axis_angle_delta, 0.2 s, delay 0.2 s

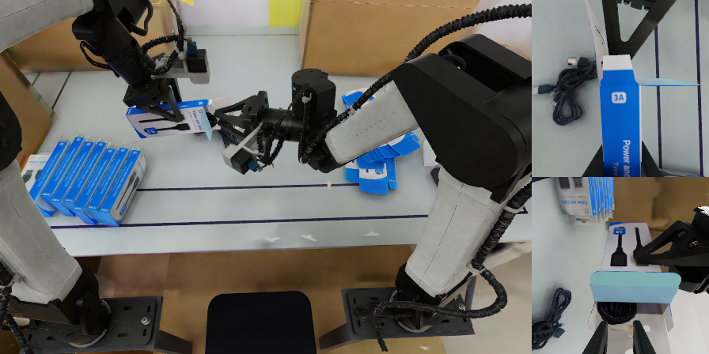R 337 52 139, 30 94 -15, 4 14 99, 21. L 341 136 154, -4 -42 -91, -100 1 4, 22. Camera -75 -8 554, 55 -4 -83, -4 -100 2

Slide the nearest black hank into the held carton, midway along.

right position: 0.1 1.3 0.1; rotation: 0.51 -0.82 0.25 0.5; gripper: 2.0
left position: 0.0 0.0 0.0; rotation: -0.24 -0.23 -0.94 0.1; gripper: 1.9
